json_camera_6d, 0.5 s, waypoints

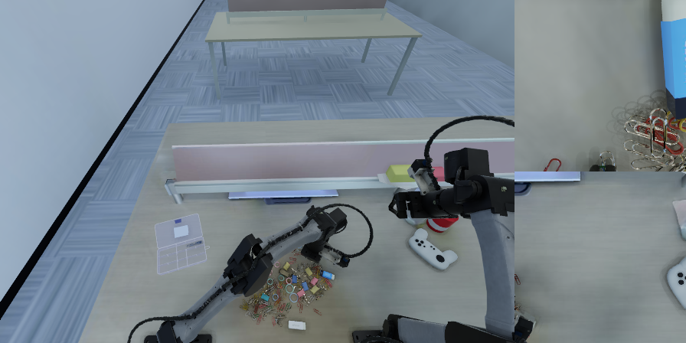R 418 99 622, 0 24 97, 100 -2 0, 93. L 205 309 832, 9 68 73, -54 65 -54, 5. Camera 839, -2 -68 -73
{"right": {"position": [0.418, 0.099, 0.622], "rotation": [-0.021, -0.969, 0.245, 1.000, -0.021, 0.001], "gripper": 0.093}, "left": {"position": [0.205, 0.309, 0.832], "rotation": [0.838, 0.339, -0.427, -0.537, 0.648, -0.539], "gripper": 0.005}}

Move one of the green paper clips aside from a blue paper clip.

{"right": {"position": [0.418, 0.099, 0.622], "rotation": [-0.021, -0.969, 0.245, 1.000, -0.021, 0.002], "gripper": 0.093}, "left": {"position": [0.210, 0.270, 0.796], "rotation": [0.829, 0.317, -0.462, -0.530, 0.708, -0.466], "gripper": 0.000}}
